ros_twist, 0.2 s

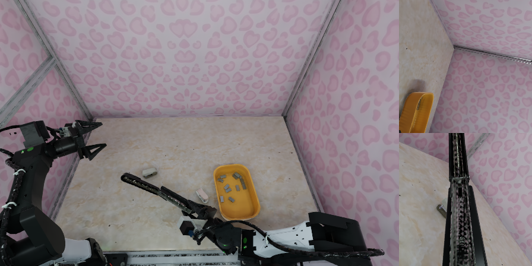R 147 -18 170, 68 72 -12, 60 -46 65, 38. L 362 295 312, 61 -76 -25, 24 -12 96, 93. Camera -116 -56 890, 64 -1 -77, -2 -100 0

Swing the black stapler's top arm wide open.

right_twist: {linear: {x: -0.026, y: 0.000, z: -0.098}, angular: {x: -0.23, y: 0.15, z: -0.36}}
right_gripper: {position: 0.000}
left_twist: {linear: {x: 0.042, y: 0.030, z: -0.127}, angular: {x: 0.39, y: -0.19, z: 0.19}}
left_gripper: {position: 0.094}
